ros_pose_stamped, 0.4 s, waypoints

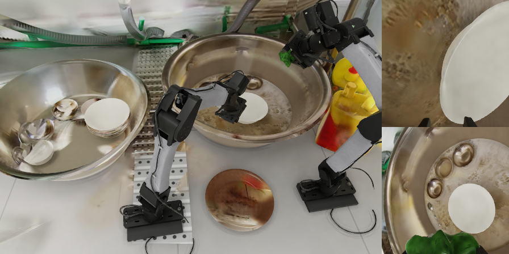R 324 -205 376, 69 12 -72, -48 -67 -57, 53. L 325 -57 105, 33 -40 -85, 60 -61 52, 32. Camera -436 254 944, 65 -11 -75, -16 -99 0
right_pose: {position: {x: 0.3244, y: -0.2055, z: 0.3764}, orientation: {x: -0.855, y: 0.356, z: -0.319, w: 0.201}}
right_gripper: {position: 0.0526}
left_pose: {position: {x: 0.3253, y: -0.0569, z: 0.1046}, orientation: {x: 0.893, y: 0.361, z: 0.084, w: 0.256}}
left_gripper: {position: 0.0319}

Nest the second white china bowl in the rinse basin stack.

right_pose: {position: {x: 0.3244, y: -0.2055, z: 0.3764}, orientation: {x: -0.855, y: 0.356, z: -0.319, w: 0.200}}
right_gripper: {position: 0.0497}
left_pose: {position: {x: 0.3303, y: -0.0509, z: 0.1017}, orientation: {x: 0.890, y: 0.371, z: 0.100, w: 0.247}}
left_gripper: {position: 0.0326}
